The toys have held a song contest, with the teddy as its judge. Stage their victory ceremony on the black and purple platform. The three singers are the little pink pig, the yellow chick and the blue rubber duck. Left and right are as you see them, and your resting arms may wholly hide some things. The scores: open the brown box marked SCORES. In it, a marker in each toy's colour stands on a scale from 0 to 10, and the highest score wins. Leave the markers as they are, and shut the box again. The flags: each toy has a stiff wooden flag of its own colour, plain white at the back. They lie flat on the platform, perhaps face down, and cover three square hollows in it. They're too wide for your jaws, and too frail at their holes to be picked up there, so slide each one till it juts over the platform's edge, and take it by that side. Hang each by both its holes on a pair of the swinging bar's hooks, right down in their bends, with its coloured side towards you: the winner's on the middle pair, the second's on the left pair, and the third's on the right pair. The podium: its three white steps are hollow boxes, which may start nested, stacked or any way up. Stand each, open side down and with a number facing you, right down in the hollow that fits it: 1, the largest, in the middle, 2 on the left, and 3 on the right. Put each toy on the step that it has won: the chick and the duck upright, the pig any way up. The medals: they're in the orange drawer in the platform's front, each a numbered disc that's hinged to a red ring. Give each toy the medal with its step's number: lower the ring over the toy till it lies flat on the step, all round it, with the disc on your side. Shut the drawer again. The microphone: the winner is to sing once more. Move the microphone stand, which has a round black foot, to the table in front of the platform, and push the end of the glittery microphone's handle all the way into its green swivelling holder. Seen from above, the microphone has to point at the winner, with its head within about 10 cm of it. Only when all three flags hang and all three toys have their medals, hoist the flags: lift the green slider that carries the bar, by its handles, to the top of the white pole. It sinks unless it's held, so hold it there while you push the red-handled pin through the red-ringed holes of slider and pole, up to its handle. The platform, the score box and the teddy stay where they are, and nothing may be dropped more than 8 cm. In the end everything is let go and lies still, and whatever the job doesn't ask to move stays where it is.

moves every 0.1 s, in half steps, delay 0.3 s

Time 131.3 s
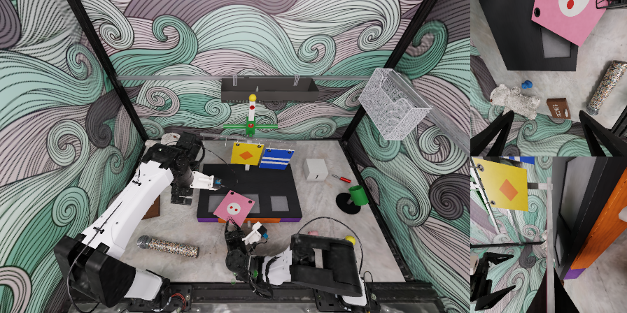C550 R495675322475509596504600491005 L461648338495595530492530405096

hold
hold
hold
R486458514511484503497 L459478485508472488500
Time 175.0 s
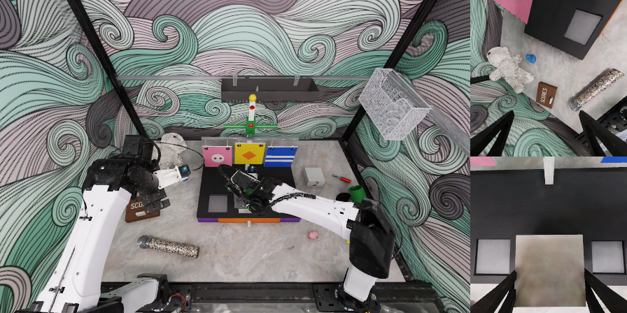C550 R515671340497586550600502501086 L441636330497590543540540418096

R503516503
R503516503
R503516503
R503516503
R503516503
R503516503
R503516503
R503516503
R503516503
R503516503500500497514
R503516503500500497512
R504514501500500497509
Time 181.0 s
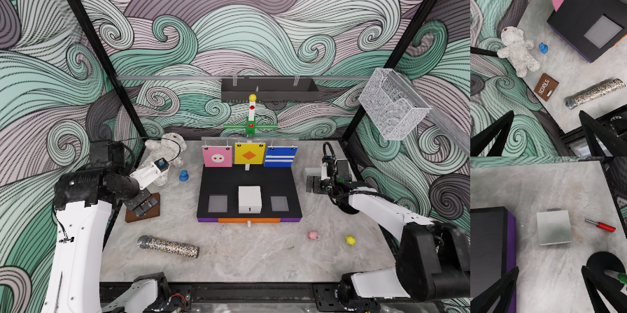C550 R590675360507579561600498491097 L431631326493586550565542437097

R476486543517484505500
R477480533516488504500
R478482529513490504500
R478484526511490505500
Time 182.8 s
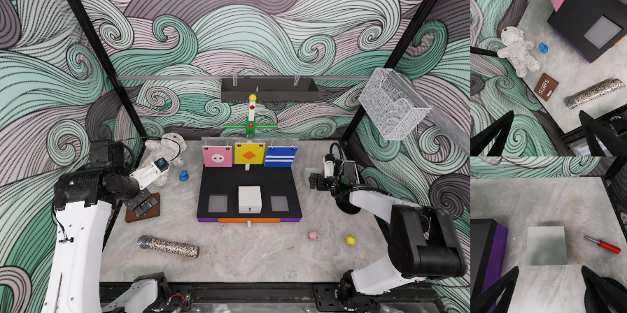C550 R596680370502572570600500498097 L431631326493586550566542437097

R496492507
R496492507
R496494507
R496494507
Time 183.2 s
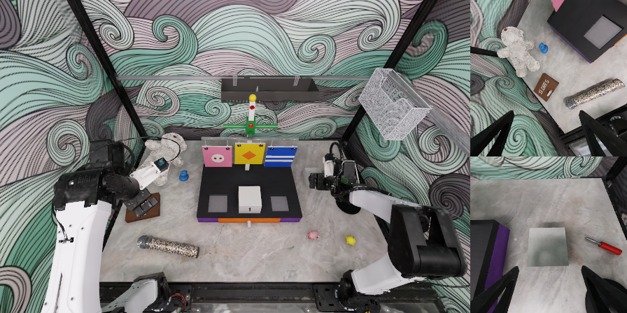C550 R595679370501571570600500499097 L431631326493586550566542437097

R496494507
R496494507
R496494507
R497494506
R496496504
R497496503
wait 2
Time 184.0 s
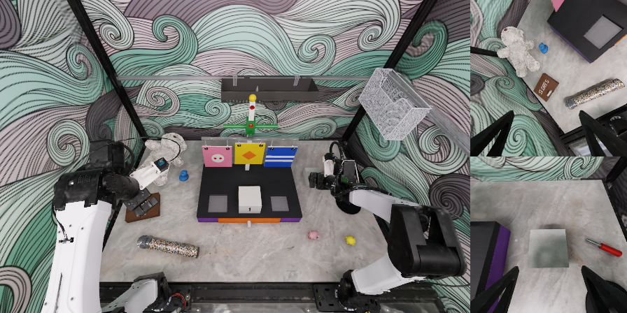C550 R595679371500571571600500499097 L431631326493586550566542437097

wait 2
R497510500
R496522502
R497532503
R497540500
R499542501
R499542504
R500538506
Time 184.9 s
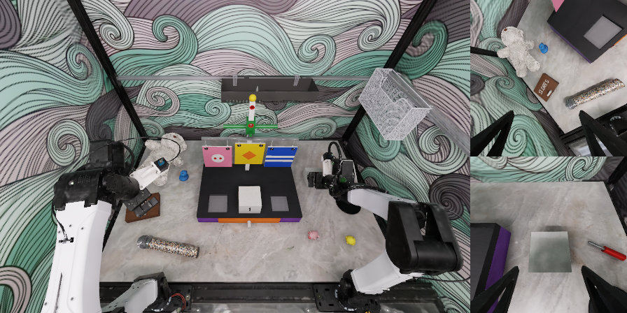C550 R594680373500570572600500500097 L431631326493586550566542437097

R502532507
R500524508
R502512507
R502508510
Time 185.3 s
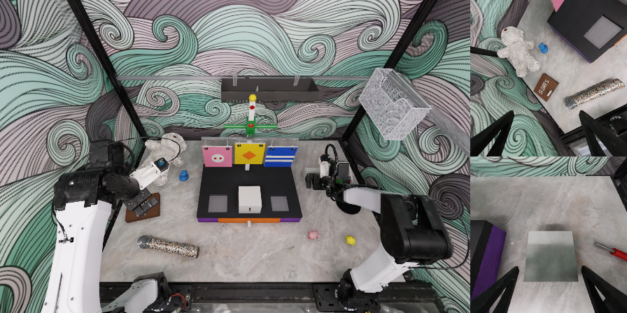C550 R594686375499570571600500501097 L431631326493586550566542437097

R503506511
R503510514
R503514511
R502508507
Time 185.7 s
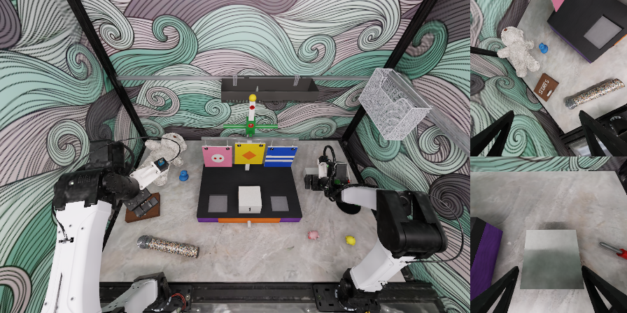C550 R594689376499571571600500501097 L431631326493586550566542437097

R502502504
hold
hold
hold
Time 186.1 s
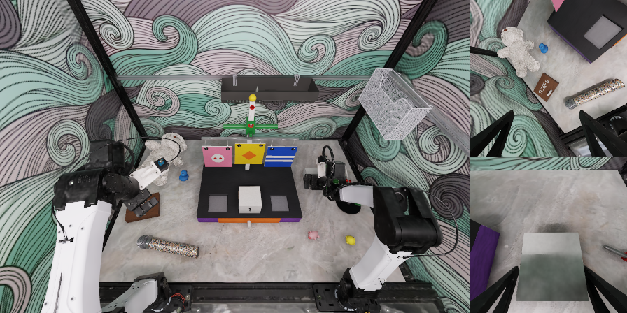C550 R594690377499571571600500501097 L431631326493586550566542437097

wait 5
R501502499500500500494
R501502499500500500494
R501502499500500500488
R501502499500500500488
R501502499500500500488
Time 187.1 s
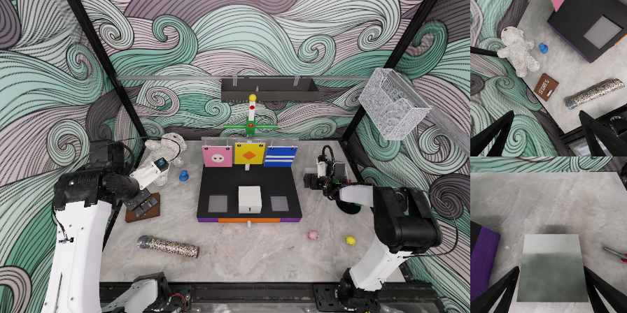C550 R594690378499570571600500501094 L431631326493586550566542437097

R500504497500500500488
R500504497500500500488
R500504497499500501489
R500504497499500501494
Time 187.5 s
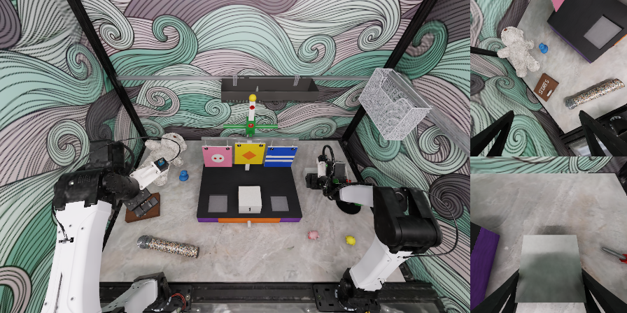C550 R594690378500570572600500500079 L431631326493586550566542437097

R500504497499500501494
R500504497500500500494
R500504497500500500504
R500504497
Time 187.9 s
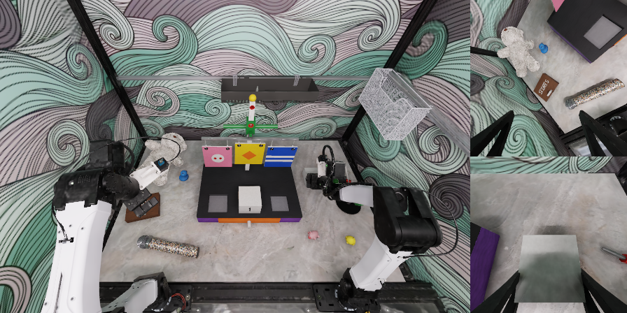C550 R594690378500570572600500500077 L431631326493586550566542437097

R500504497
R500504497
R500504497
R501504496
R501504496
R500504494
R500504494
R500504494
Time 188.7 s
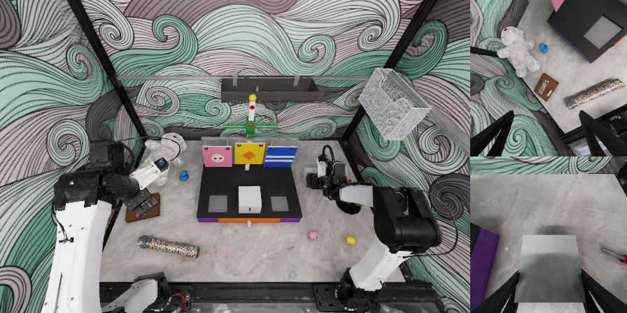C550 R594690378500569572600500500077 L431631326493586550566542437097

R500504494
R500504494
R500492494
R500480494
R500470494
R500458494
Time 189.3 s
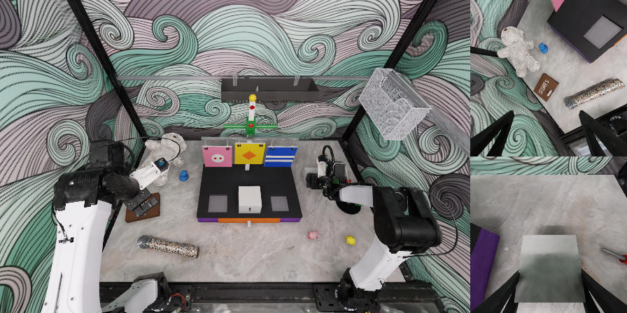C550 R594690378500569572600500500077 L431631326493586550566542437097

R500446497
R502436504
R500430508
R502428510
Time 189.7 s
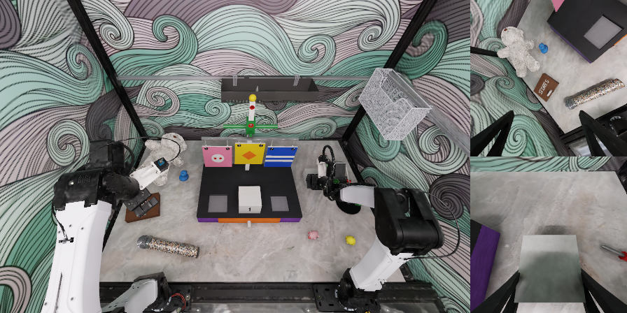C550 R594689376500571570600500500077 L431631326493586550566542437097

R500430508
R502430507
R499422501
R498412496
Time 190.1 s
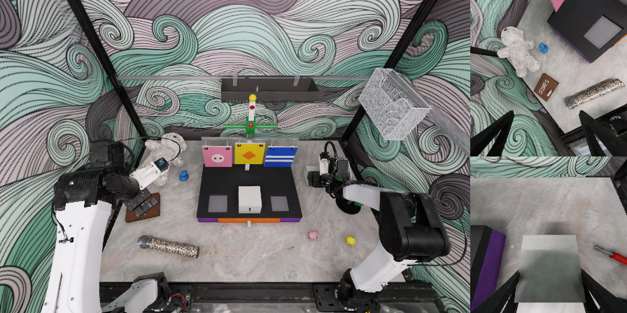C550 R594684376500571570600500500077 L431631326493586550566542437097

R497386480
R495366468
R493358449
R493362438500500500500
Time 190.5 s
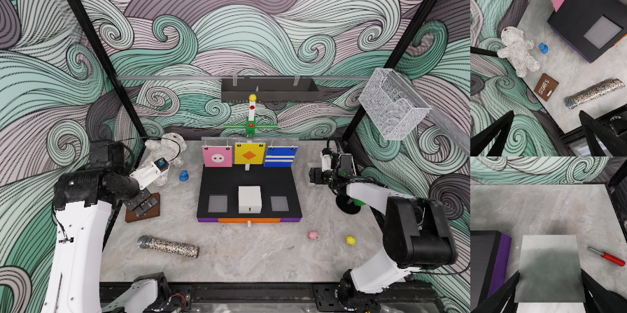C550 R594678376500571570600500500077 L431631326493586550566542437097

R492378424
R494392414492500500500
R489406407492502500500
R485412406492502500500
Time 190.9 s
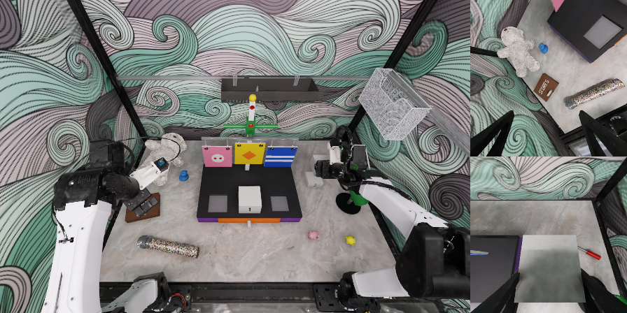C550 R593656370499568573600500501077 L431631326493586550566542437097

R475422410492502503500
R470430416492504503500
R463442423490506504500
R457450426490508504500
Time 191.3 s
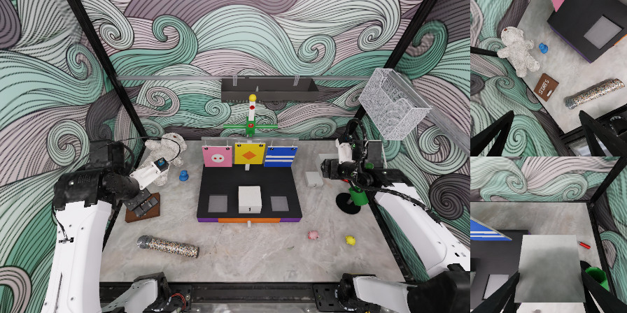C550 R590642358499569572600500502077 L431631326493586550566542437097

R450456433489510506500
R445460436492512506500
R439464445494512506500
R439470451494514506500
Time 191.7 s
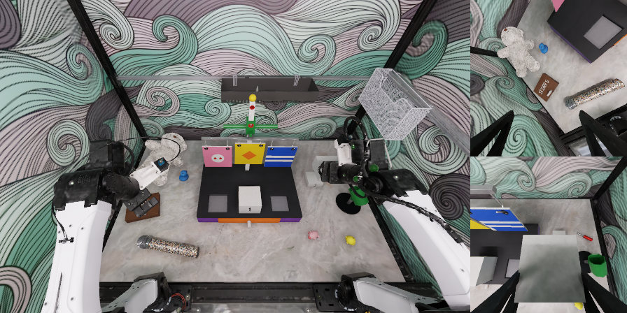C550 R582634349496572569600502503077 L431631326493586550566542437097

R462474464497516506500
R463476473499518504500
R460482476500518503500
R451482476501514501500
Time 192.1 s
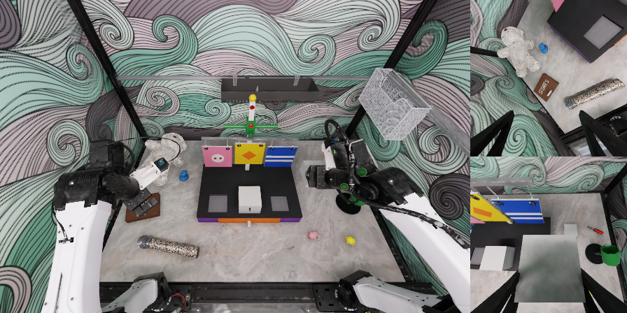C550 R568631341493575566600505504077 L431631326493586550566542437097

R476482485501514501500
R490480488504516501500
R491478489506514500500
R486478486506510500500
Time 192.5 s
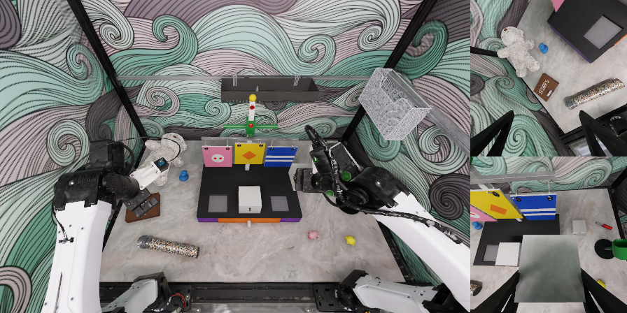C550 R557630337493575565600507502077 L431631326493586550566542437097

R486480489506510500500
R494482492506510500500
R498482493504510498500
R501480493504508498500
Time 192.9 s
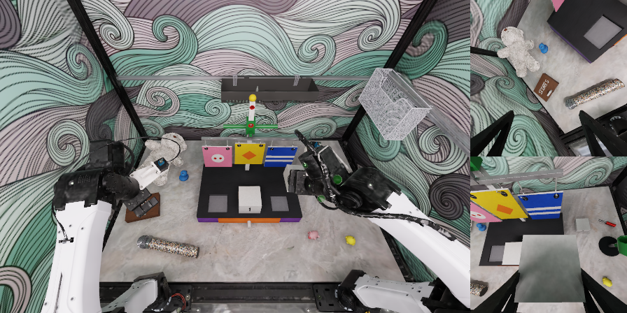C550 R553630335494575566600509500077 L431631326493586550566542437097

R500480494504508498500
R498480493504508498500
R503480494504506498500
R508482497503506497500
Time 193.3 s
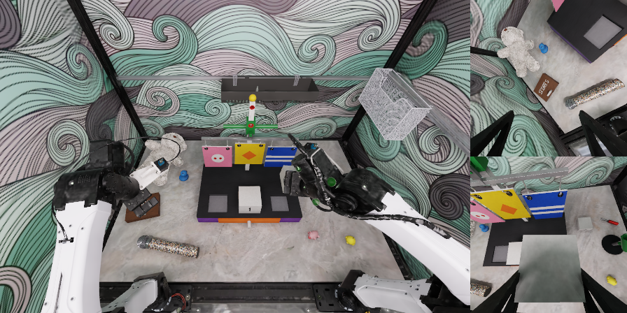C550 R550630334494574567600510498077 L431631326493586550566542437097

R514482497503506497500
R514482500504506496500
R514482500504506496500
R514482500504504496500
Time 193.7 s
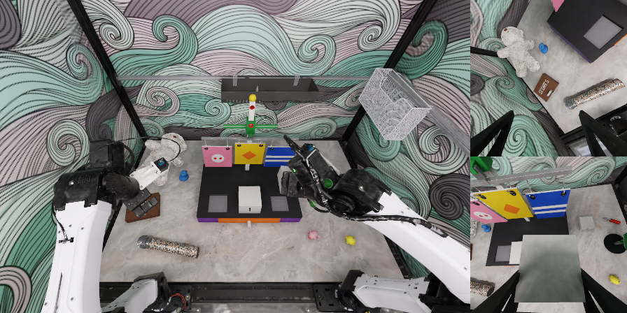C550 R548629334494574567599511498077 L431631326493586550566542437097

R513484498503504497500
R513482498503504497500
R513482498503504497500
R513482498503504497500
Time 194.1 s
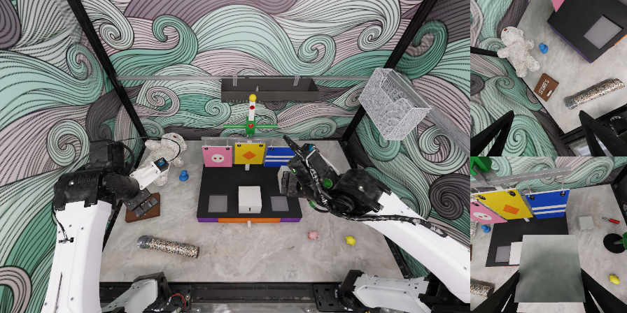C550 R548629334494574567599511497077 L431631326493586550566542437097

R513482498503504497500
R513484498504504496500
R513486498
R510494498
R508494497
R507494498
R507494498
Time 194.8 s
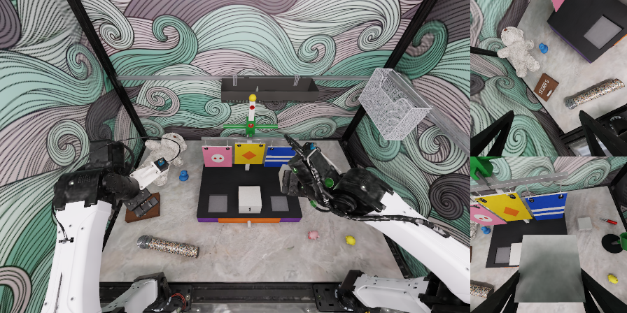C550 R548628334496573568599510496077 L431631326493586550566542437097

R507494498
R507494498
R506494500
R507494498
R507494498
R507494498
R506494500
R480492486504502501500
R451488473506500503500
R437488468507502504500
R437492468507504504500
R443496467509508505500
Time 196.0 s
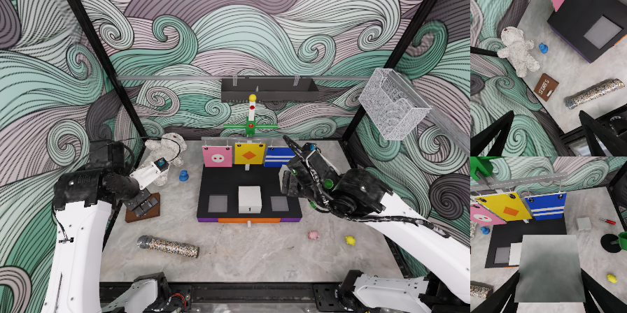C550 R547627332495573569599510497077 L431630326493586550566542437097

R456494474509508505500
R453494474510508504500
R448496473510510504500
R458498480509508503500
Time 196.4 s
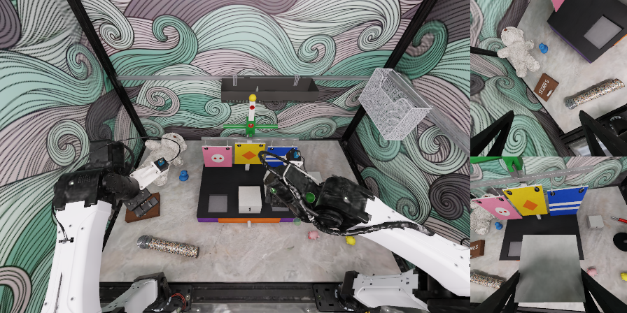C550 R533627326491570570599513501077 L431630326493586550566542437097

R456504480507508501500
R456506483508508500500
R442508483510506498500
R437518482508502497500
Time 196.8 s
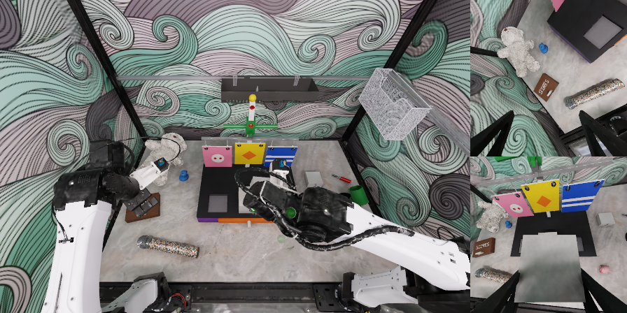C550 R523627320488568572599516501077 L431630326493586550566542437097

R443526493507504496500
R446528501506504494500
R447532513504504493500
R445538520503504491500
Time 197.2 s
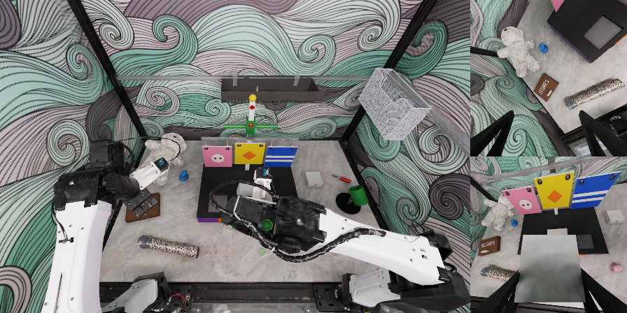C550 R512630316488566574599516502077 L431630326493586550566542437097

R450550530501502490500
R451556537498502487500
R471540530500502492500
R474542536498502490500
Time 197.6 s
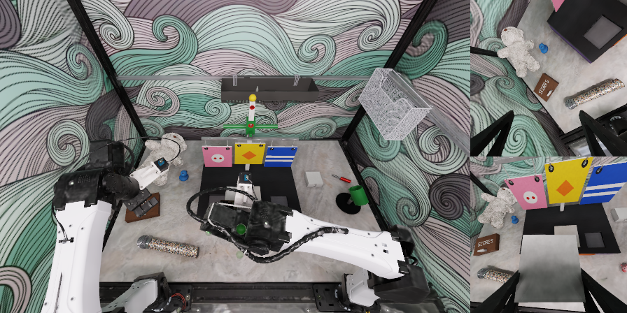C550 R502636317491567574599512502077 L431630326493586550566542437097

R478548540495500487500
R481542537495500487500
R480558539493500485500
R480566539491498486500
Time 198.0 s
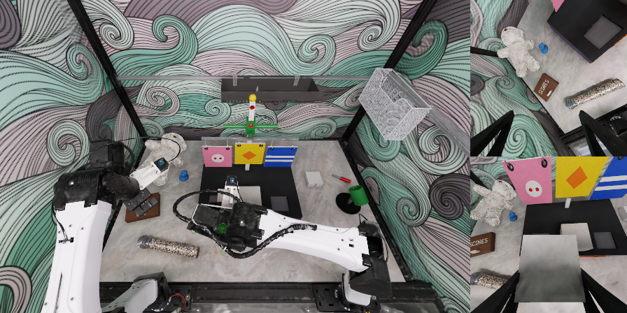C550 R495644321494568573600508501077 L431630326493586550566542437097

R482552533491498489500
R485560536490498488500
R484562537490498488500
R488552533493498490500
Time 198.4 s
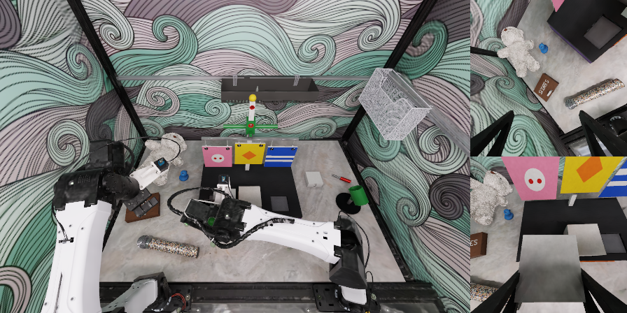C550 R491652326498570572600503500077 L431630326493586550566542437097

R489556531493498490500
R492550528493498490500
R491542524493498493500
R491538524494498494500
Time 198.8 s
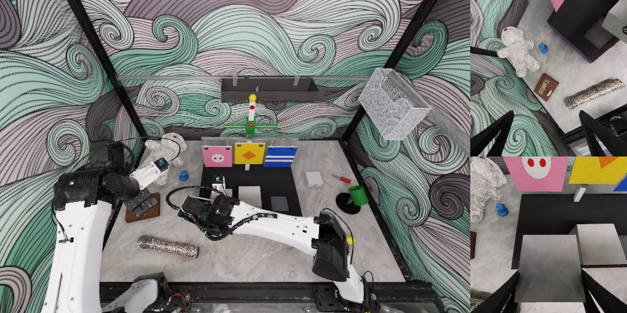C550 R488661331501572569600498500077 L431630326493586550566542437097

R493532521494498494500
R495528520497498494500
R499522516
R502522516497500494500
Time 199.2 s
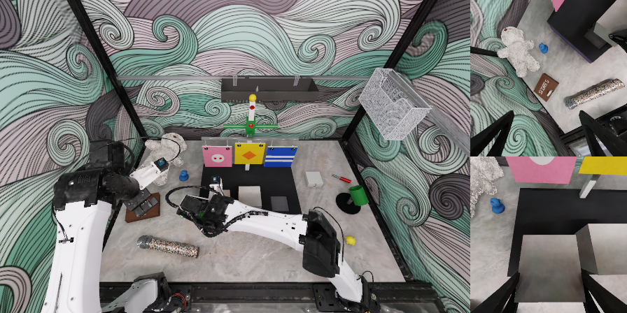C550 R486667333502573568600497500077 L431630326493586550566542437097

R502520516
R500522517
R502524518497500494500
R503524517497500494500
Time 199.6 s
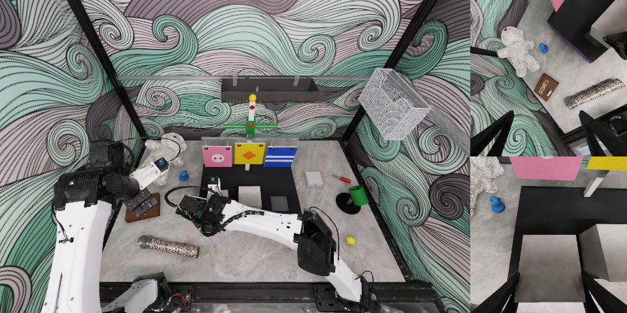C550 R484669335502573568600497501077 L431630326493586550566542437097

R505518515
R506514511
R507510510
R507510510
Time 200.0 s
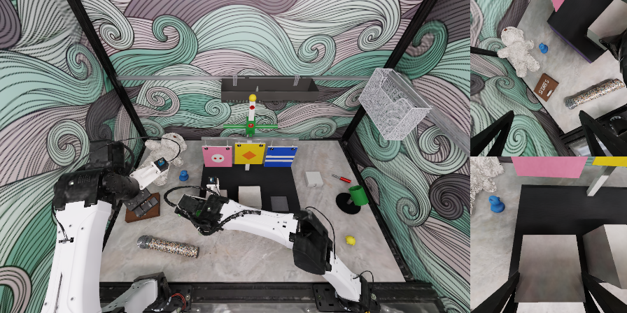C550 R483671336502573568600496500077 L431630326493586550566542437097

R509510508
R509510508497498494500
R510512510497500494500
R510512510497500494500
R510512510497500494500
R510512510497500494500
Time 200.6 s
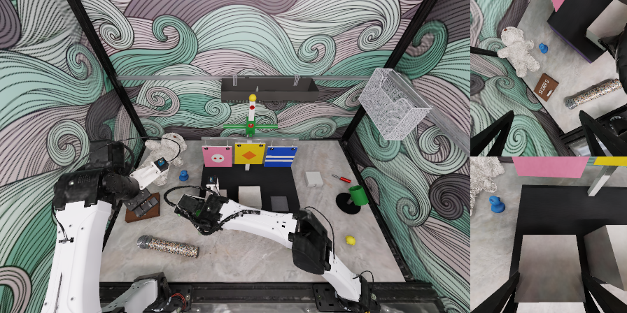C550 R482671336502573568600497501077 L431630326493586550566542437097

R510512510497500494500
R512512508497500494500
R512512508497500494500
R510512507497500494500
R509512505496500496500
R507512504496498496500
R507512504496500496500
R507510504
